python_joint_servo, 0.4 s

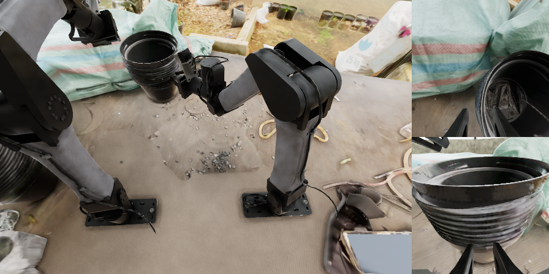R joints 29 113 53 51 -19 -4, 433 73 142, 66 73 -16, 74 -67 0, 26. L joints 6 104 105 -49 8 -8, 489 264 249, 67 -5 -74, 12 -98 18, 30. Camera -85 -7 555, 52 -4 -85, -5 -100 1
right.servo_j([0.501, 1.966, 0.918, 0.884, -0.332, -0.067])
right.gripper.move(0.026)
left.servo_j([0.111, 1.807, 1.833, -0.849, 0.140, -0.137])
left.gripper.move(0.030)

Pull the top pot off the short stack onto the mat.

right.servo_j([0.504, 1.975, 0.921, 0.884, -0.324, -0.062])
left.servo_j([0.110, 1.810, 1.821, -0.825, 0.152, -0.139])
